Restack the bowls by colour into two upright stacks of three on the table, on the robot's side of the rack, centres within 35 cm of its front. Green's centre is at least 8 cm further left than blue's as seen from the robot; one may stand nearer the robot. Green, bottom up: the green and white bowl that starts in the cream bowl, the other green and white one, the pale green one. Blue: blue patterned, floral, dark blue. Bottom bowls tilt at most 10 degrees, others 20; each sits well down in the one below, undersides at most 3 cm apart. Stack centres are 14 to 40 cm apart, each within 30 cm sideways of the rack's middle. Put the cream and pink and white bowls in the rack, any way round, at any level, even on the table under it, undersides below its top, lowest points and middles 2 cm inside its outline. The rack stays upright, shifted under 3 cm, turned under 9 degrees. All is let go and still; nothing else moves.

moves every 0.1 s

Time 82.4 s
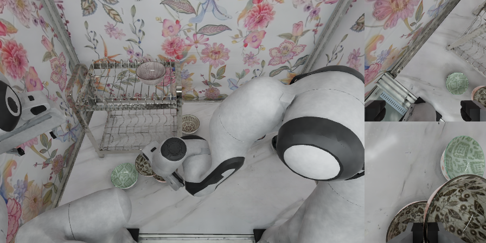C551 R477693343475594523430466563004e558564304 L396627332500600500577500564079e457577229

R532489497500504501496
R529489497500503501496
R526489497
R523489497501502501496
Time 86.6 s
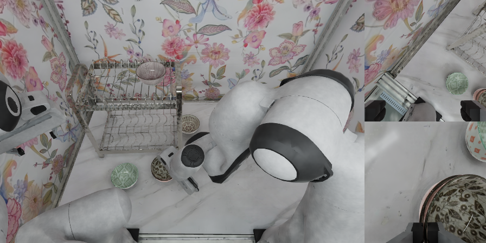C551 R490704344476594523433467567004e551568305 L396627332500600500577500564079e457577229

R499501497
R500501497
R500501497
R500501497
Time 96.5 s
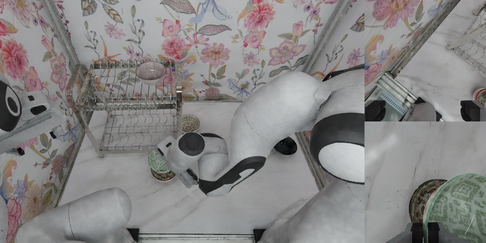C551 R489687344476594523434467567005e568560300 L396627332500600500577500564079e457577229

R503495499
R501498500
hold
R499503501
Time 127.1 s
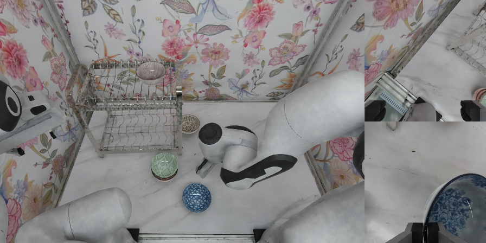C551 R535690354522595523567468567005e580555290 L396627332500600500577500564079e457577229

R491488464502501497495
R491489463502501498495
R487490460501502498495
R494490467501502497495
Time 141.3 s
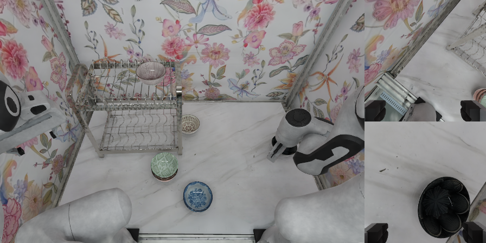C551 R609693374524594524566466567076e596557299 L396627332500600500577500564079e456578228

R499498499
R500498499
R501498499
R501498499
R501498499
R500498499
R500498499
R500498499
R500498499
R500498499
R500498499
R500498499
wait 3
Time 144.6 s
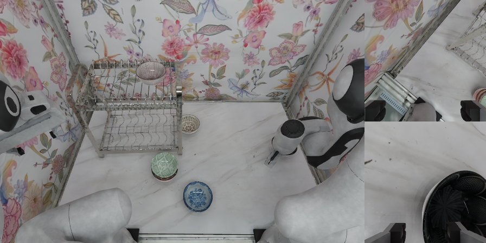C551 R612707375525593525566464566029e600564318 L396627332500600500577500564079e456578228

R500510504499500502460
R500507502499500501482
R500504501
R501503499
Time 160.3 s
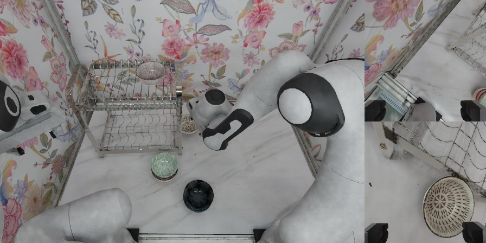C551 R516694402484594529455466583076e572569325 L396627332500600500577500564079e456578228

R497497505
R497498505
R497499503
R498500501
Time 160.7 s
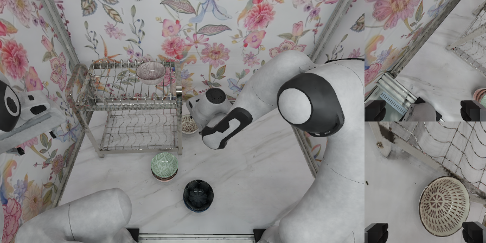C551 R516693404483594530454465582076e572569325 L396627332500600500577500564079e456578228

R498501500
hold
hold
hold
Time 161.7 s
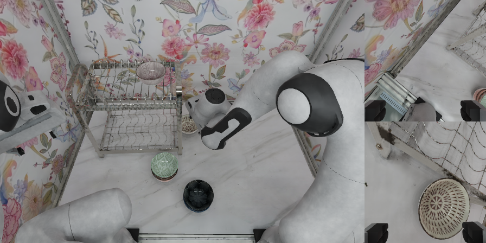C551 R515694403482594530454465581076e571570326 L396627332500600500577500564079e456578228

R499521504
R498521504
R497525505
R496525505
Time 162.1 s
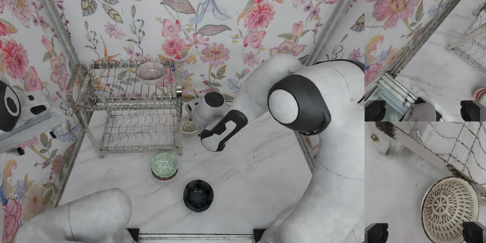C551 R515699404483594530453466581076e569573328 L396627332500600500577500564079e456578228

R496523506500501499500
R497517504
R496514504
R497511503
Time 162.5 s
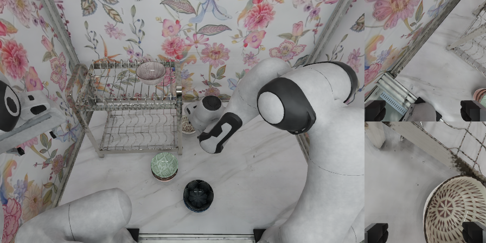C551 R514705405484594529453467582076e566576332 L396627332500600500577500564079e456578228

R498509503
R498509503
R499509503
R498509502
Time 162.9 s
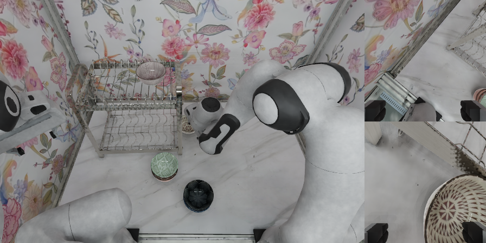C551 R514708406484594529453467582076e564578333 L396627332500600500577500564079e456578228

R498510502
R498507501
R498504501
R499501501
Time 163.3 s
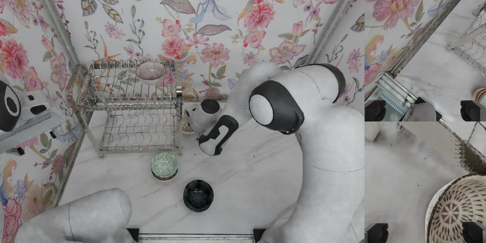C551 R514710406484594529453467581076e563580334 L396627332500600500577500564079e456578228

hold
hold
R500500500500501501460
R500500500500501501460
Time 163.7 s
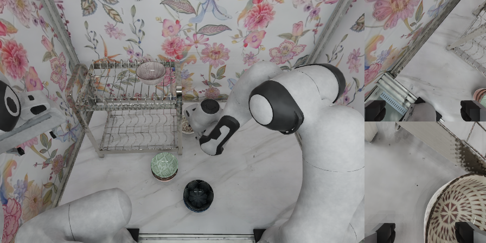C551 R514710406484594530453466582051e563580334 L396627332500600500577500564079e456578228

R500500500500500501460
R501500500500500501461
R501501501500500500482
R501501500500500500495
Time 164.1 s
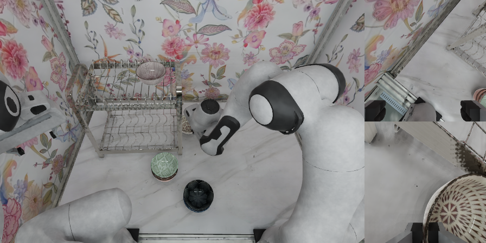C551 R514710406483594530454466582005e564579334 L396627332500600500577500564079e456578228

R501501500500500500495
R501501500500500500495
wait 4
R509487500
R517473501
R527452500
R535431498500500499495
R530437493
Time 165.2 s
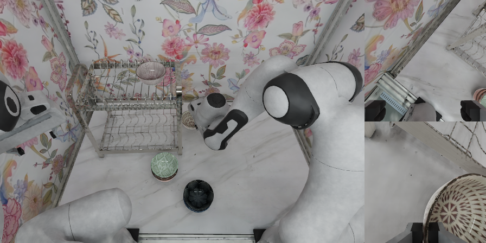C551 R519702410482594530456465583005e571576333 L396627332500600500577500564079e456578228

R529428487500500497495
R526426481499500497495
R522419477499500497495
R522413476499500497495
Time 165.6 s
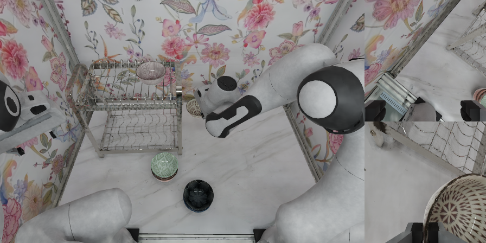C551 R524682411481593530459464584005e581566322 L396627332500600500577500564079e456578228

R519436477500500496495
R517437476500500495495
R513437476499500495495
R509428478499500496495
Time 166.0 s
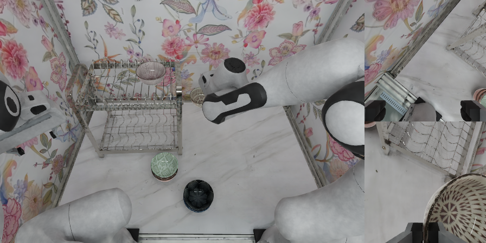C551 R528663409483594531461465585005e581558304 L396627332500600500577500564079e456578228

R505419481500500497495
R499413483500501497495
R494411484
R490413485499500499495
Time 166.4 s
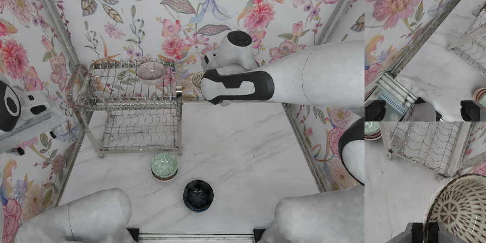C551 R529639408487594532463465586005e579555289 L396627332500600500577500564079e456578228

R487415485499500500495
R485417486498501501495
R483418485498501502495
R474421485497502502495
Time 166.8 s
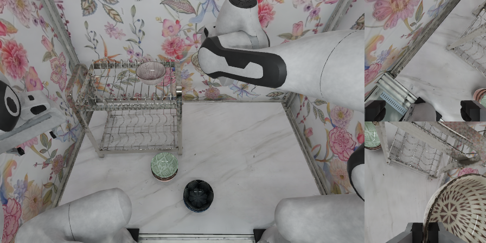C551 R526614408488593534465465587005e579555282 L396627332500600500577500564079e456578228

R465424484497502502495
R455442483
R449460484
R445475486498500500495
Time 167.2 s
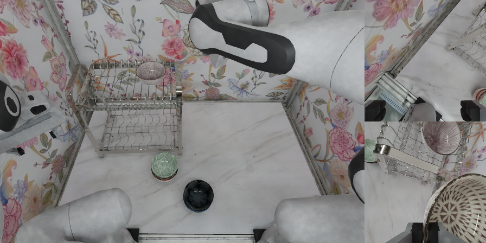C551 R516596406488593535468463588005e578555282 L396627332500600500577500564079e456578228

R455488489497499500495
R455496490496499500495
R453499491496499499495
R447500489497499499495
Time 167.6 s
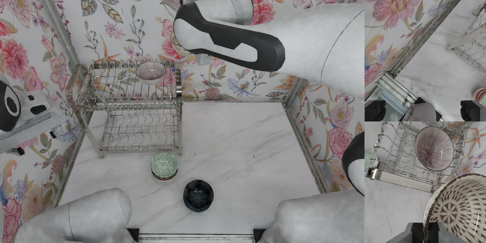C551 R505595405489593535470463588005e577556288 L396627332500600500577500564079e456578228

R453499488497498500495
R451500487497498500495
R451500487497499500495
R446500486497499499495
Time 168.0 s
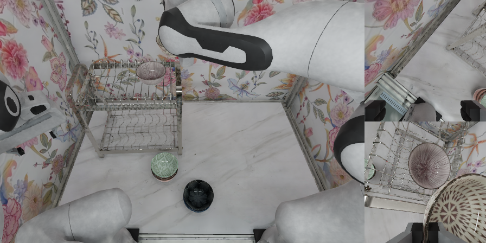C551 R493596405489593535472463589005e576557295 L396627332500600500577500564079e456578228

R453499486497499499495
R452499486496499500495
R451499487496499500495
R446499487497499499495
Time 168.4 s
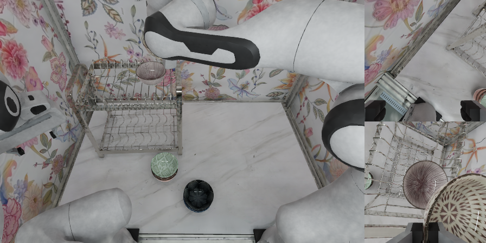C551 R481597404490593535474463589005e574559304 L396627332500600500577500564079e456578228

R453499486497498499495
R451499485497498499495
R450499486497499499495
R446497485497499499495
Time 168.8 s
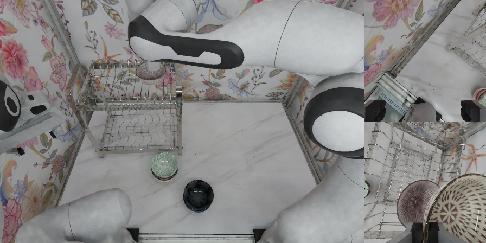C551 R469599404491593535475463590005e569564313 L396627332500600500577500564079e456578228

R454496485497499500495
R452499485497498500495
R452501486497499499495
R448502485
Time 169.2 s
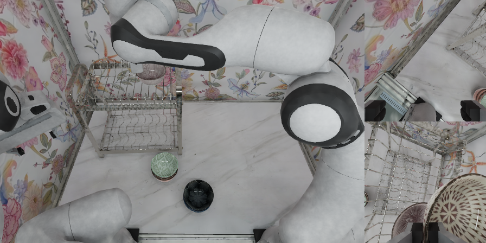C551 R457601403491593535476464590005e562570321 L396627332500600500577500564079e456578228

R456501484
R458508484498499500495
R461515485
R463519485498499499495
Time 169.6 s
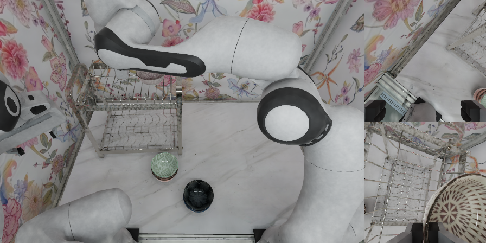C551 R446607403491594534478465591005e554577325 L396627332500600500577500564079e456578228

R469514484
R476514484
R484511485
R489509485
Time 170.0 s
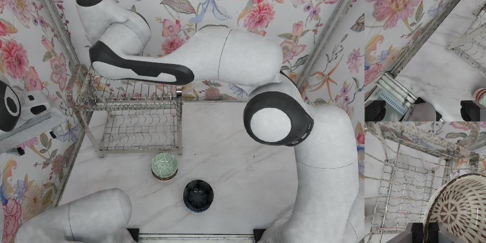C551 R441616403492594532478467592005e549582327 L396627332500600500577500564079e456578228

R490506486
R491505484
R492504483
R493503482501497499495
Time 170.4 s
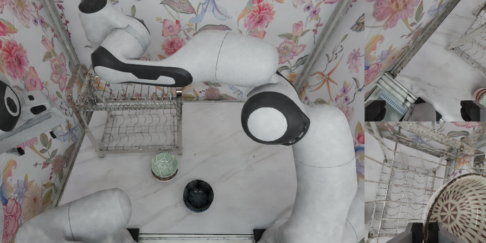C551 R440620404491594532479467592005e549583328 L396627332500600500577500564079e456578228

R493502481501497499495
R493501482501497499495
R494501482501497499495
R494499483501497499495
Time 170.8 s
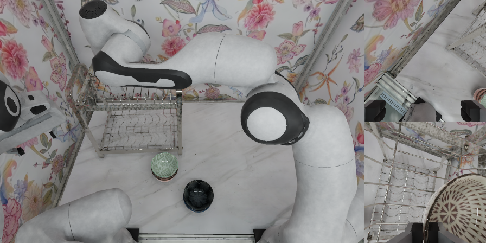C551 R439622403492594532479467592005e549583329 L396627332500600500577500564079e456578228

R495497483501497499495
R495494483501497499495
R495493483501497499495
R495492483501497499495
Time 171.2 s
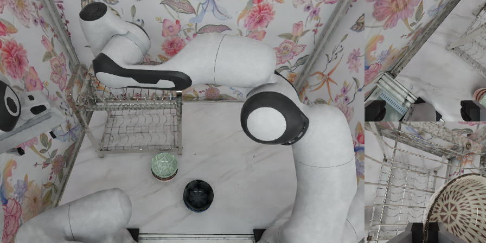C551 R439623403492594532479467592005e548583328 L396627332500600500577500564079e456578228

R495492483501497500495
R496492484501497499495
R499492487
R502493491
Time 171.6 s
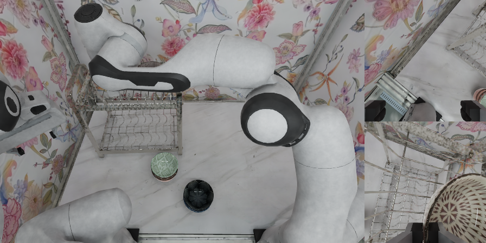C551 R437622399491594533476466591005e548583327 L396627332500600500577500564079e456578228

R504496496
R505499499
R504501501
R503503502
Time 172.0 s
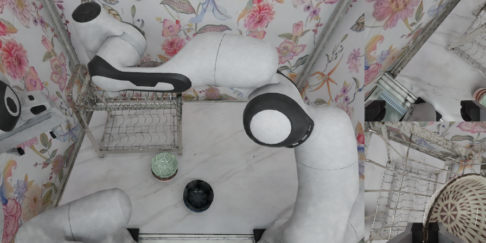C551 R438621399492594534476465591005e549581326 L396627332500600500577500564079e456578228

R502502502
hold
hold
hold
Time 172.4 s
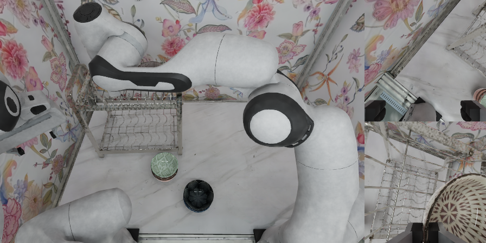C551 R438621399492594534476466591005e549581326 L396627332500600500577500564079e456578228

hold
hold
R497507499499500502495
R495515499498500503495
R495514499499500503495
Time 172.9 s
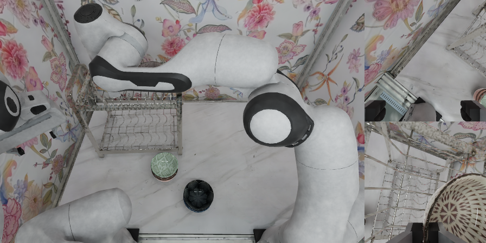C551 R438623399492594532476467591005e549581327 L396627332500600500577500564079e456578228

R495511500
R495507501
R495503501
R495502501
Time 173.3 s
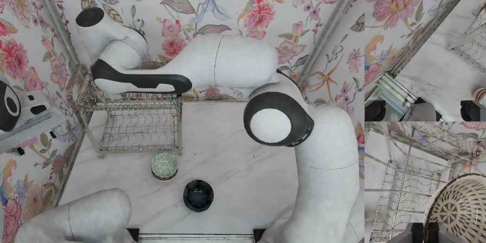C551 R438624398491594532476467591005e549581327 L396627332500600500577500564079e456578228

R496502501
R497502501500500501517
R498502501499500501517
R499502500499500500516
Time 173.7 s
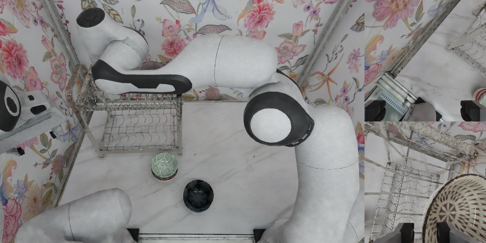C551 R437624399490594532477466591023e549581327 L396627332500600500577500564079e456578228

R499502500
R499503500
R499503500
R500502500
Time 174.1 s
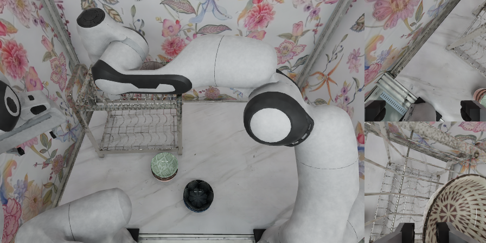C551 R437625399490594532477466591022e549582327 L396627332500600500577500564079e456578228

hold
R501483496
R503465491
R509445486
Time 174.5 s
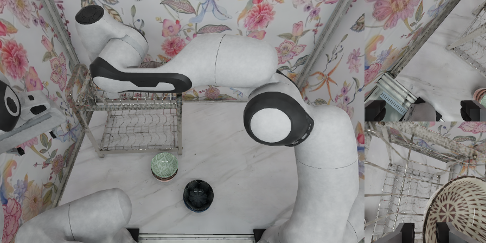C551 R437622398489594531478467592022e549581326 L396627332500600500577500564079e456578228

R515432483
R526440478
R535454474502498498500
R542470471502498497500
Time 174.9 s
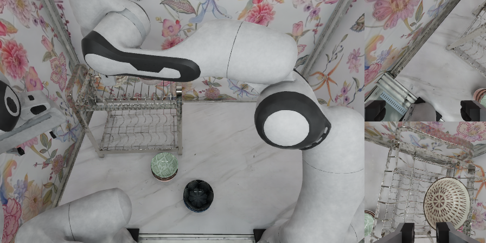C551 R441604392487595530480468593022e553575322 L396627332500600500577500564079e456578228

R538486477502498496500
R542494476503498496540
R543497475503497497540
R546497473504498497540
